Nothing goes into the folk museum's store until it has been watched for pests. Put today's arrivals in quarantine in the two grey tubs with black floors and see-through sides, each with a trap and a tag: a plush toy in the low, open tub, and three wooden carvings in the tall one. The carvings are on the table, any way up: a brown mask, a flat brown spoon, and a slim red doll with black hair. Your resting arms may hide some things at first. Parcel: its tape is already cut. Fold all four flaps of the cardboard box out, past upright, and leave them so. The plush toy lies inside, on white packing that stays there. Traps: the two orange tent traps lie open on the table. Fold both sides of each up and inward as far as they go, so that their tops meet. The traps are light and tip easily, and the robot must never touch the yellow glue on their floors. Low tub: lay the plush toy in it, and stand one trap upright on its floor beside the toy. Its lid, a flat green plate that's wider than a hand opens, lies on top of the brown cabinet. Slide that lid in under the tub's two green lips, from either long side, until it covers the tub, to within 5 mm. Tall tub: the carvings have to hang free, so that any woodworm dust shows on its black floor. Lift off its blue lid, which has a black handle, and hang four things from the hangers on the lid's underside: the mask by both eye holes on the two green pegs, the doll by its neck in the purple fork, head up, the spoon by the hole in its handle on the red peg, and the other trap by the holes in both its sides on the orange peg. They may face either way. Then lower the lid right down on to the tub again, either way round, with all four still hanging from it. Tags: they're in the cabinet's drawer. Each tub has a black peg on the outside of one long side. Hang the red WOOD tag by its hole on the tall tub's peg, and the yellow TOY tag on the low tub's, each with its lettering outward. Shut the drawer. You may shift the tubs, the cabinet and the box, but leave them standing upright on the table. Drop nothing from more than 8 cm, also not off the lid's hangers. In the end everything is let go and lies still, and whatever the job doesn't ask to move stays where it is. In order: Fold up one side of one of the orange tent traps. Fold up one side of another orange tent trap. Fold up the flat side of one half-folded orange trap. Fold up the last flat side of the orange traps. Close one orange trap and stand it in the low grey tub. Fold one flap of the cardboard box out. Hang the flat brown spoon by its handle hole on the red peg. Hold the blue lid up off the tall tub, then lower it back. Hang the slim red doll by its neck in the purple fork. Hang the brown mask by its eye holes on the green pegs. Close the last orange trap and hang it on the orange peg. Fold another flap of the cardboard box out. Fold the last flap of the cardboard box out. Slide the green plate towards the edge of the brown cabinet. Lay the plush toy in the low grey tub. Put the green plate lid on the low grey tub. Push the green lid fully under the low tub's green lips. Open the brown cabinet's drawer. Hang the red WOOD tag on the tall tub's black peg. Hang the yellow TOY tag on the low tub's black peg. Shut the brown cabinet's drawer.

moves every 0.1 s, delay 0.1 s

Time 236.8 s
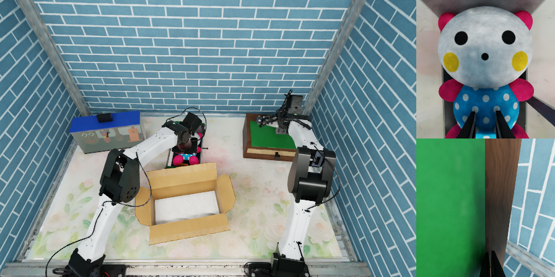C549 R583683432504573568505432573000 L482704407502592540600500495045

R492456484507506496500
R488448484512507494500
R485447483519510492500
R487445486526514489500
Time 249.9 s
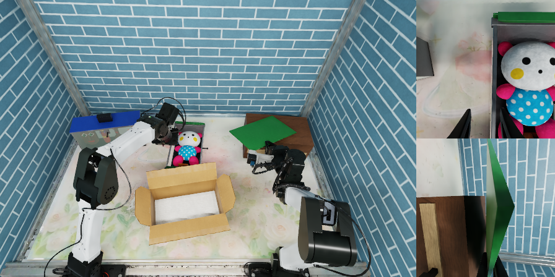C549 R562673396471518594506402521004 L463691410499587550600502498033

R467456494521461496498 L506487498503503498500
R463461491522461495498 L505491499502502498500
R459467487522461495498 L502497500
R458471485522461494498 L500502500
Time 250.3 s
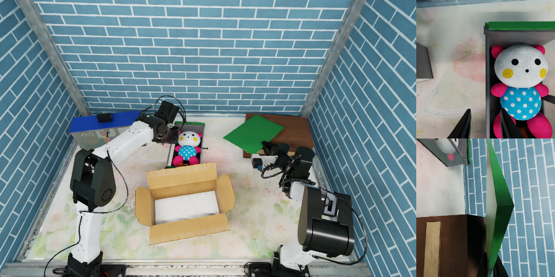C549 R557673394448515584506402521004 L464687410503585552600500495033

R457477483522462495498 L499504499
R457482482522462495498 L499504500
R456489483522463496498 L499503500
R455495483521463497498
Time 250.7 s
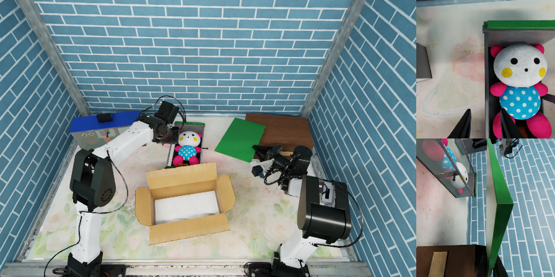C549 R545676390422510562502402518004 L465687410503585552600499495033

R460504493520469497498
R467512502518475497498
R475511506515481497498
R485512511511489498498
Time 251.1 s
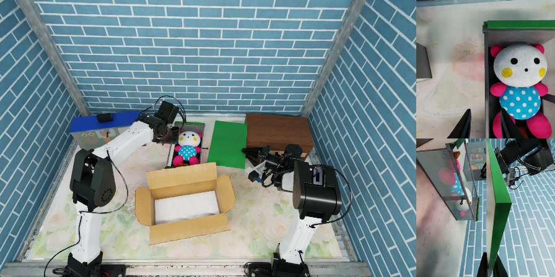C549 R536685389410507543499401515004 L465687410503585552600499495033

R494500517517495497498
R500484524524499495498
R500479521527499495498
R500479517528499495497
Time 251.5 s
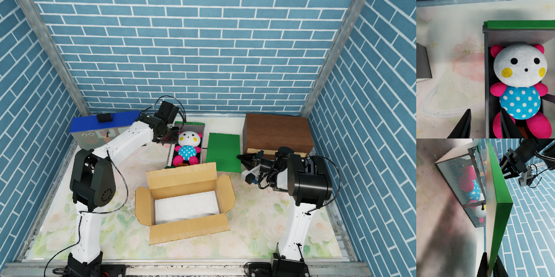C549 R535694391409510540501403525004 L465687410503585552600499495033

R499481514528498495498
R499481513528498495498
R499480512526499495498
R497482511524499495498
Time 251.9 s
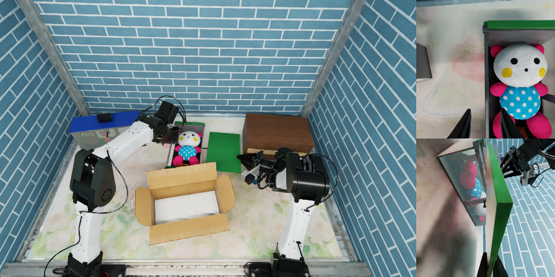C549 R535696392409509541500402521004 L465687410503585552600499495033

R497484510523499495498
R496487510522499495498
R495489510522499496498
R496488510521499496498
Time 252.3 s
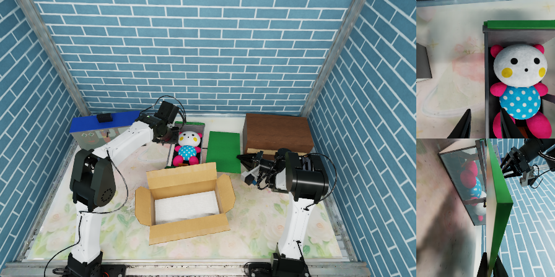C549 R535696392409508541500402518004 L465687410503585552600499495033

R496488509519499496498
R496487509518499496498
R496487508517499496498
R496487508517499496498
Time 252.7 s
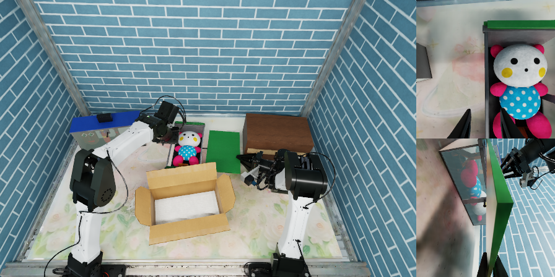C549 R535697393409507541500401515004 L465687410503585552600499495033

R496487508517499496498
R497487508516499496498
R499487506515500497498
R501487504513500498498
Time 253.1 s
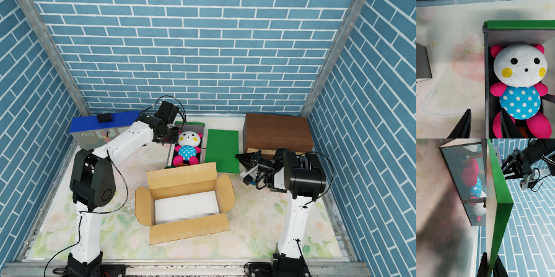C549 R533697394409506540498401511004 L465687410503585552600499495033

R501487503511500498498
R501487503509500499498
R501488502507500499498
R501490501505500500498
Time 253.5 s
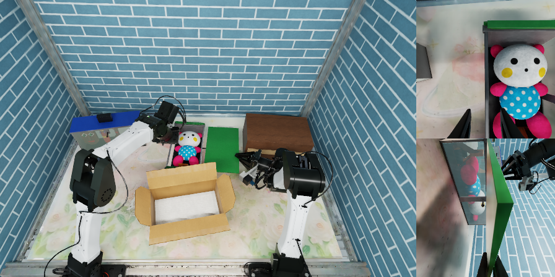C549 R533695395409505541496400503004 L465687410503585552600499495033

R501493500
R501495500
R501497500
R501498500
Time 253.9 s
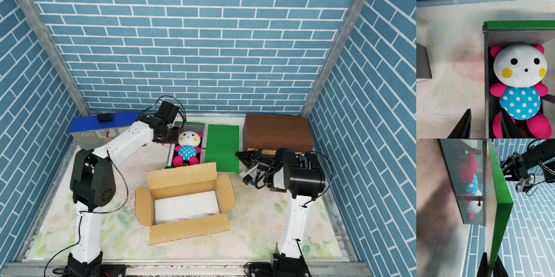C549 R533694395409504541496400499004 L465687410503585552600499495033

hold
hold
hold
hold
